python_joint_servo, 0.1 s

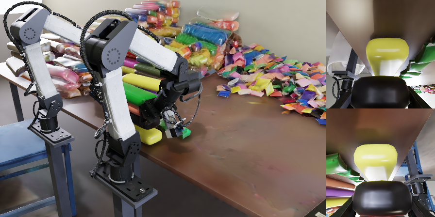R joints -1 79 48 -60 -37 90, 208 -117 91, -1 60 -80, -100 2 3, 69. L joints -3 80 50 -59 34 -92, 213 108 91, -2 -56 -83, 100 -4 0, 70. Camera -413 -786 529, 66 64 -40, 70 -72 0
right.servo_j([-0.018, 1.387, 0.837, -1.047, -0.647, 1.575])
right.gripper.move(0.069)
left.servo_j([-0.057, 1.394, 0.867, -1.027, 0.591, -1.598])
left.gripper.move(0.070)

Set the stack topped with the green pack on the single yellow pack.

right.servo_j([-0.006, 1.423, 0.819, -0.950, -0.624, 1.602])
right.gripper.move(0.045)
left.servo_j([-0.025, 1.459, 0.857, -0.952, 0.640, -1.544])
left.gripper.move(0.045)
